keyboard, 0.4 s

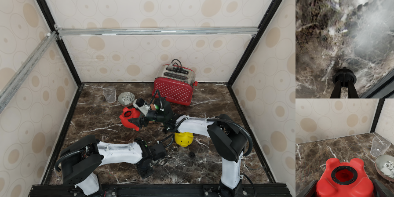R -77 699 480, -92 28 29, 30 0 95, 77. L -20 854 241, 0 100 0, 49 0 -87, 9. Camera 879, 0 77 64, 100 0 0

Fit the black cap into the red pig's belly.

R> f1 x40 L> d1 f3 x1
